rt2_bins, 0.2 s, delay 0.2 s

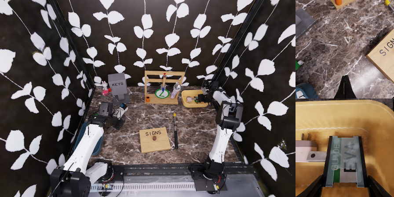R 530 -416 62, 46 0 -89, -2 -100 -1, 69. L 268 224 173, 47 -33 -82, -58 -82 0, 0. Camera -131 74 873, 64 -2 -77, -1 -100 1

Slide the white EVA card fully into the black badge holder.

0 128 128 128 128 128 128 97 128 128 128 128 128 128 255
